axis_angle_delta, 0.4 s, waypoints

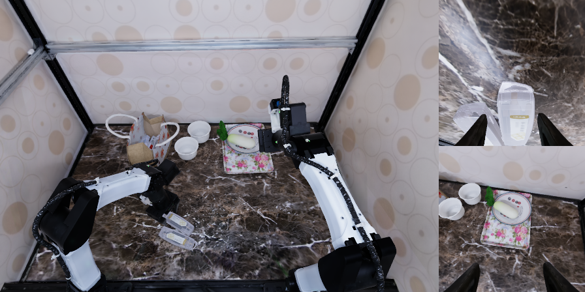R 393 -236 303, 74 12 -66, 17 -99 1, 71. L 251 115 33, -10 -14 -98, 86 -52 -1, 55. Camera -137 -69 882, 65 0 -76, -1 -100 0

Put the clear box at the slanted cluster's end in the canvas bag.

right position: 0.0 0.0 0.1; rotation: 0.67 0.66 0.34 0.3; gripper: 7.2
left position: 0.8 0.2 -1.5; rotation: 0.69 -0.70 0.21 1.7; gripper: 5.4
